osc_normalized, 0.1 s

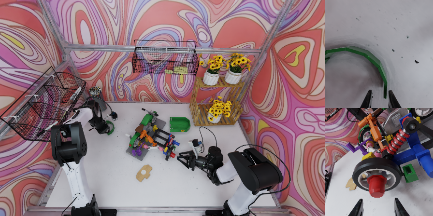R 265 -100 74, 34 92 -20, 75 -39 -54, 38. L 450 357 41, 20 -18 -96, -75 -66 -3, 19. Camera -90 15 818, 70 -1 -72, 0 -100 2

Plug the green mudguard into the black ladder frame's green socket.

[0.000, -0.004, 0.002, 0.000, 0.000, 0.000, 0.18, -0.003, -0.003, -0.013, -0.002, 0.011, 0.000, 0.63]
